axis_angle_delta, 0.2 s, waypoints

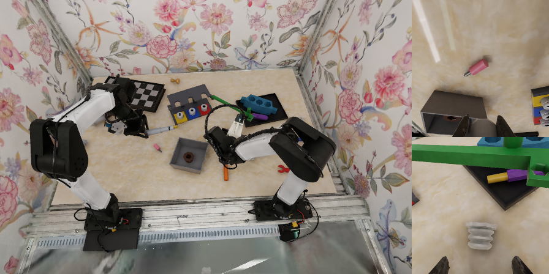R 309 -161 62, 79 -27 -54, -40 -90 -14, 60. L 301 193 115, 0 -28 -96, 100 -1 0, 27. Camera -183 -39 834, 53 0 -85, -5 -100 -3

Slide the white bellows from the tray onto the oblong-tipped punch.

right position: 1.3 -0.4 0.0; rotation: -0.66 -0.49 -0.58 3.2; gripper: 6.0
left gripper: 0.0
